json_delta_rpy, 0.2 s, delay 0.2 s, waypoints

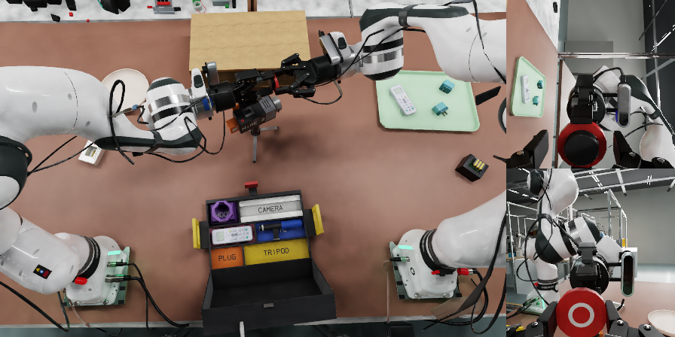R 444 -52 329, -30 95 1, 95 30 0, 52. L 447 -40 328, 31 -95 -1, 1 -1 100, 70. Camera -57 17 1048, 33 0 -94, -2 -100 0

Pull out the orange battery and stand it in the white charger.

{"right": {"position": {"x": 3.5, "y": -1.4, "z": -0.8}, "rotation": {"roll": 0.0, "pitch": 0.2, "yaw": -0.3}, "grip": 0.13}, "left": {"position": {"x": -16.1, "y": 44.2, "z": -3.0}, "rotation": {"roll": -0.1, "pitch": -0.3, "yaw": 0.1}}}
